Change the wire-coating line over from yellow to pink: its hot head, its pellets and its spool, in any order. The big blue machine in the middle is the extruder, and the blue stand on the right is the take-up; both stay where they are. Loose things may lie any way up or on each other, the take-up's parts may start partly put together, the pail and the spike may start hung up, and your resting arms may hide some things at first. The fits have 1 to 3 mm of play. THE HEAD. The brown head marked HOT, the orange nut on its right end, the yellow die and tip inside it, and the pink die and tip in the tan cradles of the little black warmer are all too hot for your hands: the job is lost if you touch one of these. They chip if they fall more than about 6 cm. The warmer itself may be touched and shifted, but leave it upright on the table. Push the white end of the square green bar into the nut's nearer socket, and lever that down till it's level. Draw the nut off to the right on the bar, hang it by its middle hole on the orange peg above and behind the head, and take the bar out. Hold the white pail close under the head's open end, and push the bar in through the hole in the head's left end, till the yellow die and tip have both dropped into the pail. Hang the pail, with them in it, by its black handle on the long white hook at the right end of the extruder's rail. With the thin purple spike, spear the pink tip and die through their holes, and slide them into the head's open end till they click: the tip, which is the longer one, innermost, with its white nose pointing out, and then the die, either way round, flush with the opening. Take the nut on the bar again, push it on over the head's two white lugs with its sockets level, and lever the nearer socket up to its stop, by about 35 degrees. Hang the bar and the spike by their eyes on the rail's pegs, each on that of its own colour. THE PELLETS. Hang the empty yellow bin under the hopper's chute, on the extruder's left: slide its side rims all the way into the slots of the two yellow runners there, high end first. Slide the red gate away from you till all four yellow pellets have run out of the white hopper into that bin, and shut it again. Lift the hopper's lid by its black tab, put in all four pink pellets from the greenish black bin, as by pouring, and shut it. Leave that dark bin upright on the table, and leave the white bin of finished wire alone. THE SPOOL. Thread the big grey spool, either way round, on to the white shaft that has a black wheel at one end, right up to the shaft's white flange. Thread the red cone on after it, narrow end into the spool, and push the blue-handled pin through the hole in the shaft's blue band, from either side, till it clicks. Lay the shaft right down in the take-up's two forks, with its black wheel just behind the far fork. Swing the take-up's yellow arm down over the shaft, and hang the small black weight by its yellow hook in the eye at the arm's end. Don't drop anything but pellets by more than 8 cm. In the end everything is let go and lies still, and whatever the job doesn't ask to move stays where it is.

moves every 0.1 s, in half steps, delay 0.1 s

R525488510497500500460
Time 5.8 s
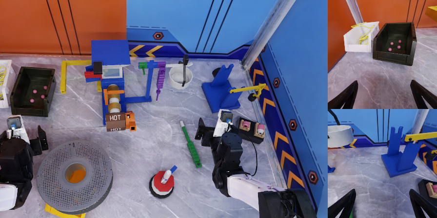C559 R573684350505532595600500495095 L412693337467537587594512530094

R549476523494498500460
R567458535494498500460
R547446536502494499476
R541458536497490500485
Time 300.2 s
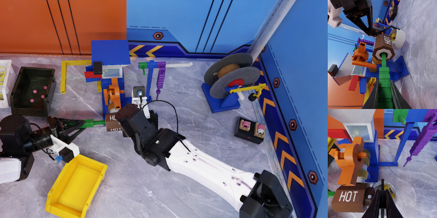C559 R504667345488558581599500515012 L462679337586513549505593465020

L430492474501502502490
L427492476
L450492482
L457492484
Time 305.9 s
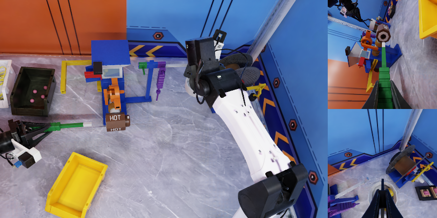C559 R556639374530557577593501462012 L439678333587513548505594465020

R498518507493498498490
R500520506492498499490
R498518504493500498490
R497514503494498500490
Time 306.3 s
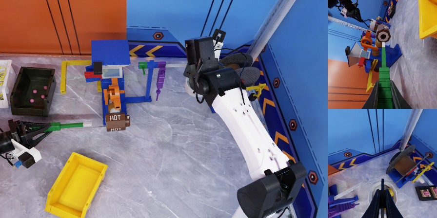C559 R556640375531558575592500462012 L439678333587513548505594465020

R497506500
hold
hold
hold
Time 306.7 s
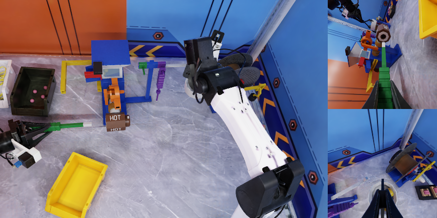C559 R556641374531559575593499463012 L439678333587513548505594465020

hold
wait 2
R496494517
R492492533503500500490
R487492549
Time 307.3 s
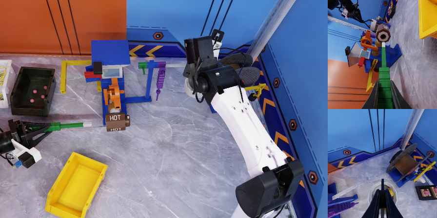C559 R555639378530558576593501463012 L439678333587513548505594465020

R485502550502498499490
R484508546500484497490
R486510542499470498490
R480504535502460499490
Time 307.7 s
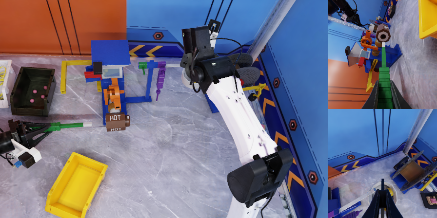C559 R553639383526558577595500468012 L439678333587513548505594465020

R470502536504452499490
R456504525504450499490
R450506512503452500490
R453498504507456502490
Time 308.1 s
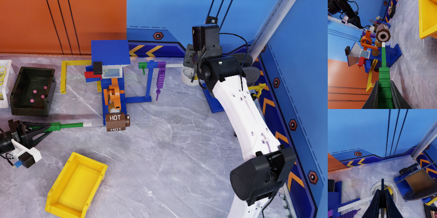C559 R551641388511559580599499488012 L439678333586513549505594465020

R465488499508470503490
R470478496510474505490
R475466495512476505490
R474466494512474505490
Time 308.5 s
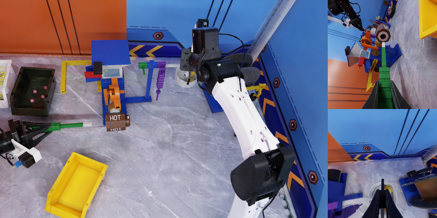C559 R546644388500561580600499501012 L439678333586513549505594465020

R474468491511474504490
R477470491511478504490
R481472493511484504490
R488472492510490505490
